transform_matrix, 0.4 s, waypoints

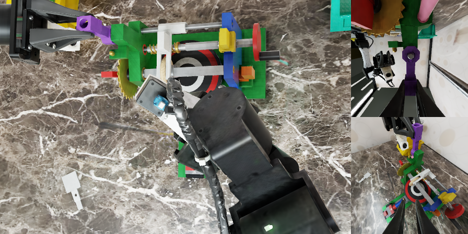R 351 -30 177, 46 68 -58, 83 -56 0, 22. L 457 105 220, -1 -97 -22, 100 -2 4, 20. Camera 299 -189 692, 7 32 -95, 3 -95 -32
right matrix: 0.320 0.831 0.456 0.351 0.478 -0.557 0.679 -0.030 0.818 0.001 -0.575 0.177; gripper: 0.022
left matrix: 0.038 0.999 -0.010 0.457 0.222 -0.018 -0.975 0.105 -0.974 0.035 -0.222 0.220; gripper: 0.020

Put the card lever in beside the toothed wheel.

right matrix: 0.319 0.831 0.455 0.350 0.478 -0.556 0.680 -0.030 0.818 0.001 -0.575 0.177
left matrix: 0.240 0.969 0.054 0.445 0.237 -0.004 -0.972 0.099 -0.941 0.246 -0.231 0.220; gripper: 0.000
